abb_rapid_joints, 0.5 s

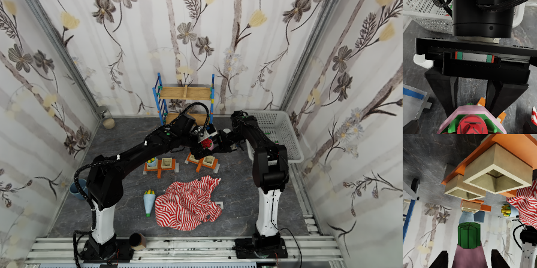R joints 7 120 100 -65 -51 85, 401 -116 144, -4 78 -62, -97 -18 -16, 35. L joints -39 116 101 -28 22 27, 389 -97 189, 27 -71 -65, -96 -26 -12, 95. Camera -123 -67 891, 63 0 -77, -1 -100 0
T_ROB_R: MoveAbsJ [7.2,119.7,100.4,-64.8,-51.4,85.4], vmax, fine, tool0;
T_ROB_R: g_MoveTo 35.3;
T_ROB_L: MoveAbsJ [-39.0,116.4,101.1,-28.3,22.4,27.0], vmax, fine, tool0;
T_ROB_L: g_MoveTo 94.8;

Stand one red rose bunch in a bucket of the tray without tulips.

T_ROB_R: MoveAbsJ [7.2,119.7,100.5,-64.7,-51.4,85.4], vmax, fine, tool0;
T_ROB_R: g_MoveTo 23.7;
T_ROB_L: MoveAbsJ [-39.0,116.4,101.1,-28.1,22.5,27.0], vmax, fine, tool0;
T_ROB_L: g_MoveTo 37.6;
